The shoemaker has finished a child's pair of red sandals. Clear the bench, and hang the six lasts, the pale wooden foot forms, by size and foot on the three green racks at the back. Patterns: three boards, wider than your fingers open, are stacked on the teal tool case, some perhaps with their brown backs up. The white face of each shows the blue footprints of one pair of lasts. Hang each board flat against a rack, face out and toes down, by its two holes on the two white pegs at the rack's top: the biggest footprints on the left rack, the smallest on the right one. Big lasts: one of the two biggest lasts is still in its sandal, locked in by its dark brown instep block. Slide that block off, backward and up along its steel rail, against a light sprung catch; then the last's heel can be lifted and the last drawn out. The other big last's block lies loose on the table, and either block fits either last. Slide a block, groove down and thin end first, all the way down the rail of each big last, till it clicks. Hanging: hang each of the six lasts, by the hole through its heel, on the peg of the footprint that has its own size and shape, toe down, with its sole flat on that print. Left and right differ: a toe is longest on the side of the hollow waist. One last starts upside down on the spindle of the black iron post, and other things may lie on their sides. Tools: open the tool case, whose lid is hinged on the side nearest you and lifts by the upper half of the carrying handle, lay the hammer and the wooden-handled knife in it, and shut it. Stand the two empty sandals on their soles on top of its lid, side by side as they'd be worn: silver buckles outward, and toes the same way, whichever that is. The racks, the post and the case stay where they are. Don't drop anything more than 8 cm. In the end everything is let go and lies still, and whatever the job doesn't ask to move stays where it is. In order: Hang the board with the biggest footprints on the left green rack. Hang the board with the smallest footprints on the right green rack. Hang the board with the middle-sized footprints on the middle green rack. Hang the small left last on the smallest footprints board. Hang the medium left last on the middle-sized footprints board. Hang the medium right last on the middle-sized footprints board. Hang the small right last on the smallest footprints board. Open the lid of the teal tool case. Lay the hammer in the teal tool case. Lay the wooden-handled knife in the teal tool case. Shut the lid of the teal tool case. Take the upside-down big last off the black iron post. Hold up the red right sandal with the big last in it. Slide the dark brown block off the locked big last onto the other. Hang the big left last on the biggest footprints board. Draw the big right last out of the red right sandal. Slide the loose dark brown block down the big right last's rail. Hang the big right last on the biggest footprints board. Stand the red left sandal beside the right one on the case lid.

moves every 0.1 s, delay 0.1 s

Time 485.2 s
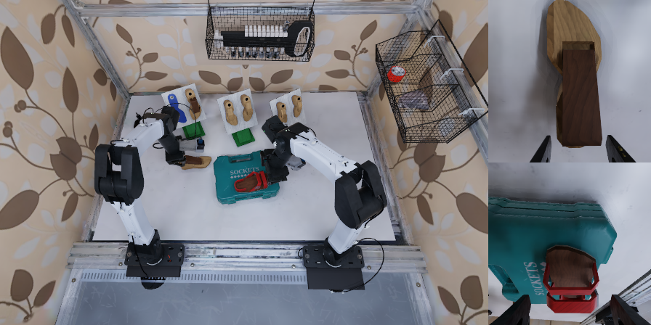C563 R513711345470595494523501403074 L430724368510600499518497402048

L489480498503502501500
L496484498503502502500
L499488499503502502500
L498489499503502501500
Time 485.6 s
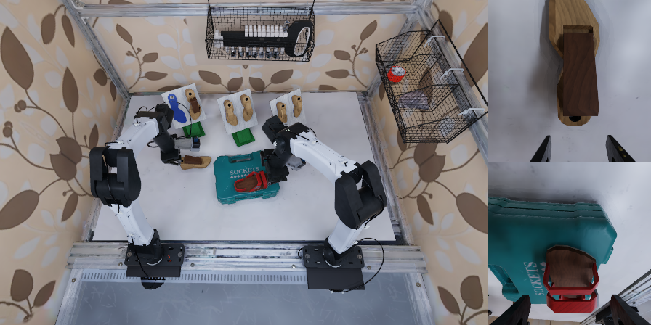C563 R513711345470595494523501403074 L427722368510600499518497402048

L498489500503502501500
L498489500503502501500
L498489500503502501500
L498489501503502501500
L498490501503501501500
L498494501
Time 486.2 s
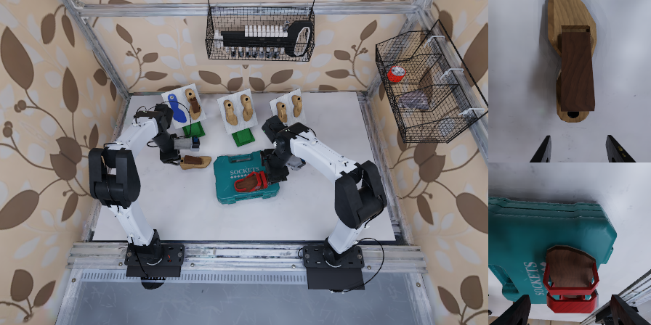C563 R513711345470595494523501403074 L427720367509600501517499401048

L499498501
hold
hold
hold
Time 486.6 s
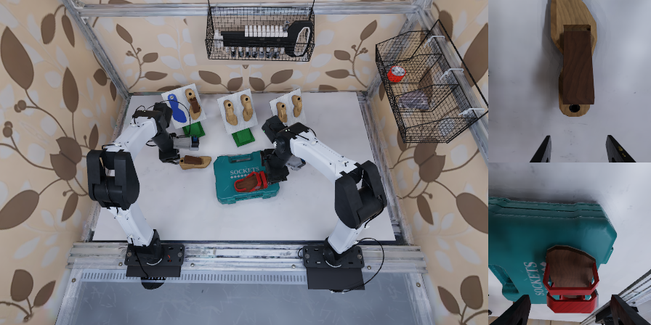C563 R513711345470595494523501403074 L427719368509600502517500401048

hold
L502507502
L503512504499500501500
L509514505
L512516505
L513516505498500501500
L511515505
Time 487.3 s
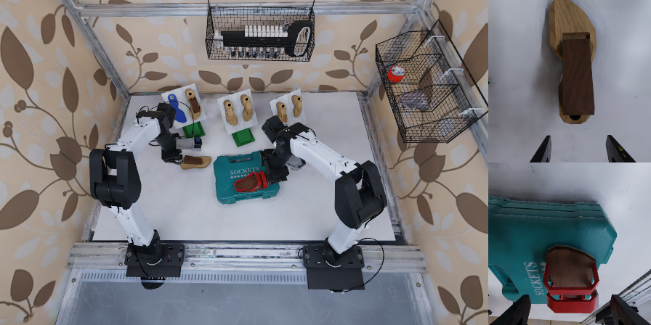C563 R513711345470595494523501403074 L430720368508600501514500401048

L504507502
L499499500500497500500
L498499499500497500460
L498499499500497500460
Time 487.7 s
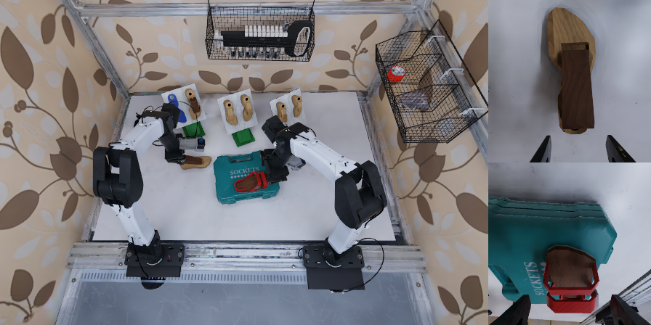C563 R513711345470595494523501403074 L431721368507600501514500401029

L499499499500498500472
L499499499500497500493
hold
hold
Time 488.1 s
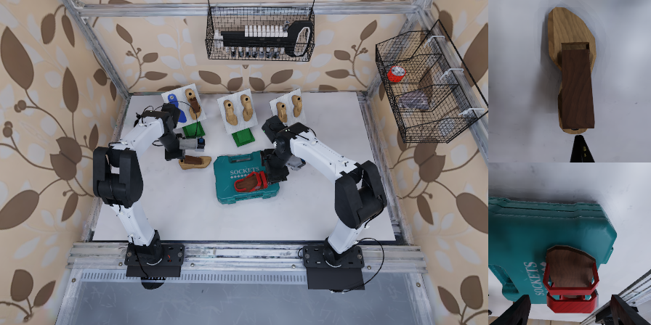C563 R513711345470595494523501403074 L431721368507600501515500401000

hold
hold
hold
L499502499
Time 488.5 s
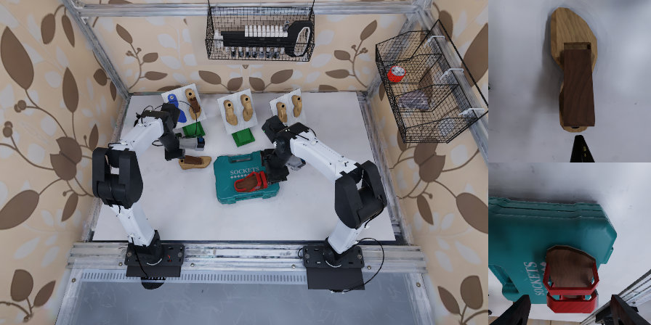C563 R513711345470595494523501403074 L431720368507600502516500401000

L499502499
L499502499
L499502499
L500502499
L500502499
L500502499
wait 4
L497498499
L495495498
L491493497
L487491497
L498498499
L509505500500502498500
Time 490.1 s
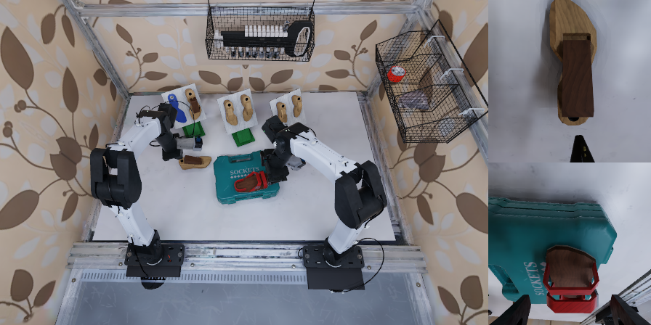C563 R513711345470595494523501403074 L428720368507600501518500402000

L516510501499502498500
L518512502499502498500
L518512504499501497500
L516514503498500497500
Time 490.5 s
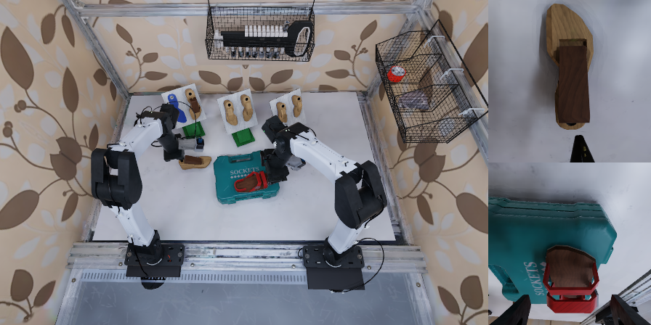C563 R513711345470595494523501403074 L432720367507600501515500401000

L513514503498500497500
L512511503498500497500
L512510503
L514510503499500497500
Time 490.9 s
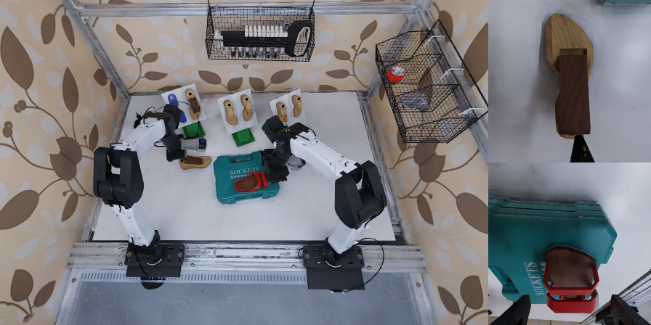C563 R513711345470595494523501403074 L433721368508600501516500401000

L516511503499501497500
L516512503499501497500
L513512502498500497500
L510512502498500497500
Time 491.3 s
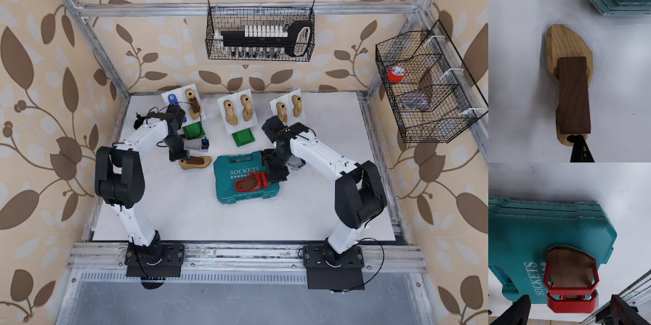C563 R513711345470595494523501403074 L435722368508600502515501401000

L509511501498500497500
L509511501497500497500
L508511500497500497500
L509511500497500497500
L508510501498500497500
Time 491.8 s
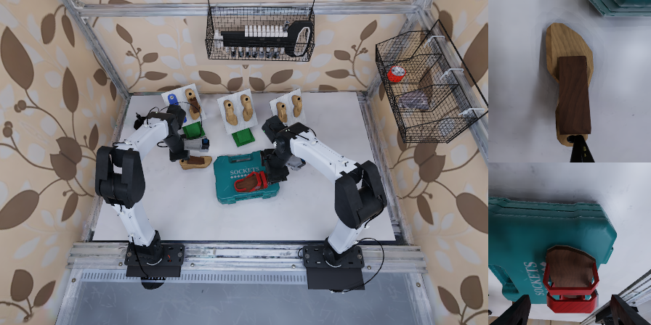C563 R513711345470595494523501403074 L436723368509600501516499401000

L507507501
L504500502
L501497502
L499497501
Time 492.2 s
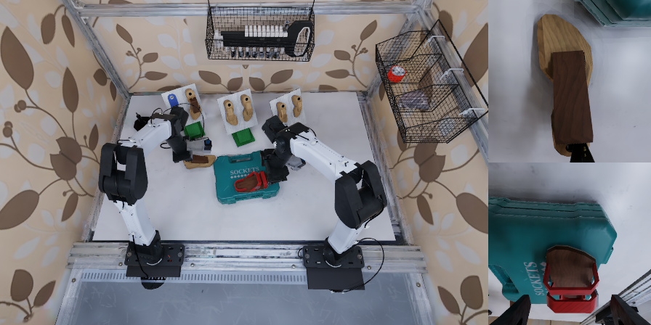C563 R513711345470595494523501403074 L438726368511599499515497401000

L498497500
L498497500
L498497500
L499497500
L499497500
L499497500
L499497500
L499497500
L499497500
L499498500
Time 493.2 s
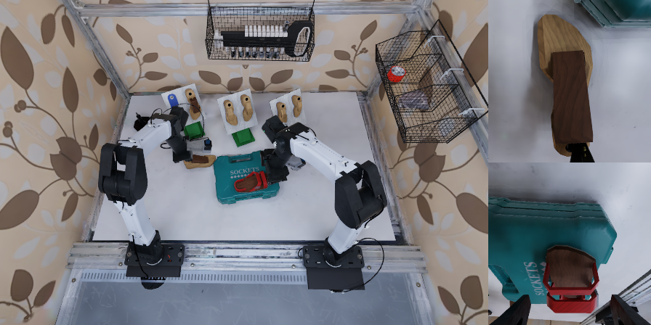C563 R513711345470595494523501403074 L438725368511599500515498401000

hold
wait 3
L495497501500500502500
L491495501500499503500
L487491501501499504500
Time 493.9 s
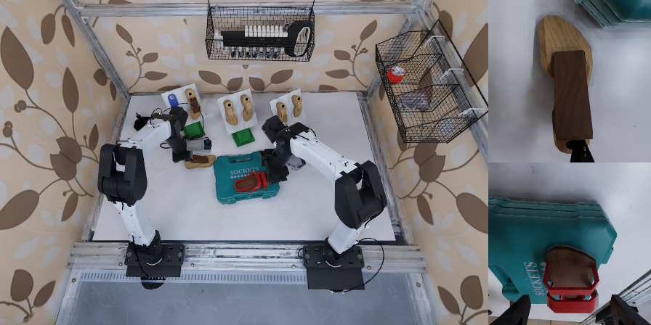C563 R513711345470595494523501403074 L438725368511599500515498401000

L484488501501499504500
L486489502501500503500
L490492502
L494495502
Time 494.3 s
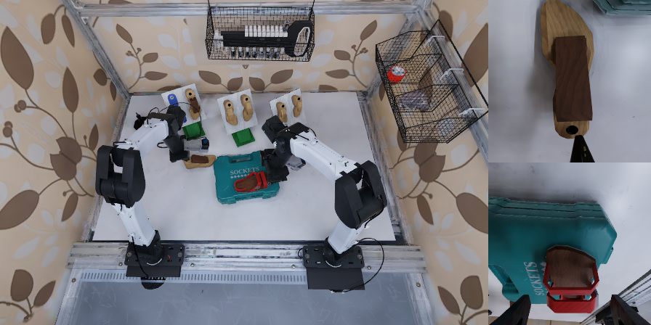C563 R513711345470595494523501403074 L435723368508600500517499401000

L497495503
L497495503
L497495504
L497496504
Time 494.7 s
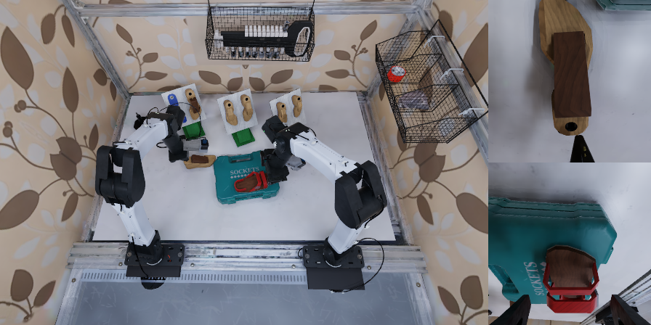C563 R513711345470595494523501403074 L434723368508600500516499401000

L498497503
hold
hold
hold
